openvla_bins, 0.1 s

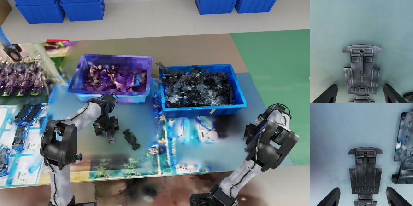R 498 190 965, -1 56 83, 90 37 -24, 69. L -245 155 1007, 0 59 81, 96 -23 17, 71. Camera 932, -1 -56 -83

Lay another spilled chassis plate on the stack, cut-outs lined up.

128 128 128 128 128 128 189 128 128 128 128 128 128 201
